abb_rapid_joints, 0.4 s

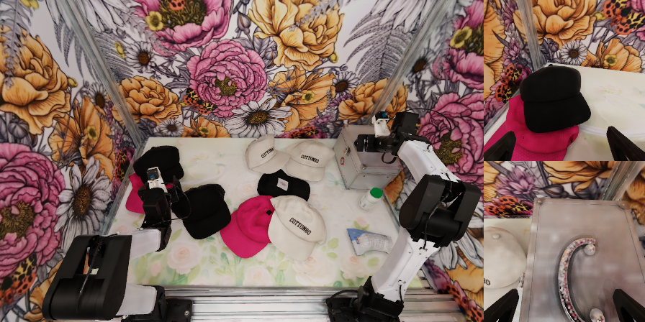R joints -19 117 101 -29 -10 -12, 542 -460 189, 72 -6 -69, -6 -100 3, 93. L joints -1 84 21 50 -18 -3, 387 350 147, 93 29 -22, 30 -95 -2, 93. Camera -61 58 795, 64 -1 -76, -1 -100 0
T_ROB_R: MoveAbsJ [-19.2,117.0,101.4,-29.0,-10.1,-12.4], vmax, fine, tool0;
T_ROB_R: g_MoveTo 93.2;
T_ROB_L: MoveAbsJ [-0.5,84.5,21.1,49.8,-18.0,-3.1], vmax, fine, tool0;
T_ROB_L: g_MoveTo 93.2;

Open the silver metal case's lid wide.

T_ROB_R: MoveAbsJ [-19.3,116.9,102.5,-28.9,-12.1,-11.3], vmax, fine, tool0;
